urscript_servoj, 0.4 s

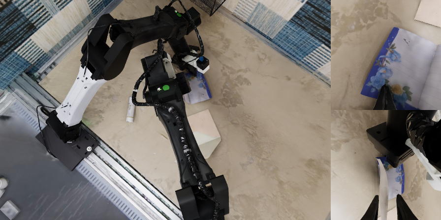R joints 57 138 122 -52 31 -7, 369 113 90, 60 -1 -80, 68 -53 51, 27. L joints -9 142 112 -56 43 87, 457 115 14, -8 -68 -73, -99 12 0, 0. Camera 142 -2 771, 17 14 -98, 64 -77 1
servoj([0.9916, 2.4036, 2.1341, -0.9158, 0.5395, -0.1175]) # right
rq_move(180) # right
servoj([-0.1500, 2.4746, 1.9528, -0.9861, 0.7532, 1.5182]) # left
rq_move(255) # left

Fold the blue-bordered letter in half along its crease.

servoj([0.9979, 2.4178, 2.1291, -0.9153, 0.5200, -0.1357]) # right
rq_move(183) # right
servoj([-0.1512, 2.4791, 1.9498, -0.9952, 0.7292, 1.5149]) # left
